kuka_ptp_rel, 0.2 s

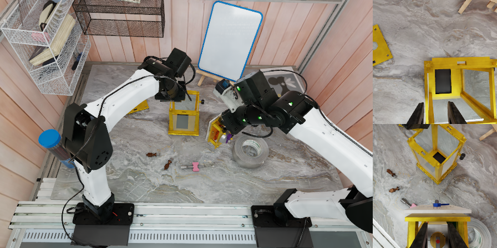R joints 41 72 75 -56 0 0, 244 -89 258, 44 39 -81, 66 -75 -1, 20. L joints -34 105 97 -56 -11 -30, 385 79 195, 46 -8 -88, -5 -100 7, 27. Camera -151 41 839, 54 -2 -84, 1 -100 2

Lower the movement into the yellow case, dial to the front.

R: GRIP(0.0)
L: PTP_REL {A1 -0.13, A2 -0.11, A3 -0.11, A4 0.02, A5 -0.27, A6 -0.14}
L: GRIP(25.6)
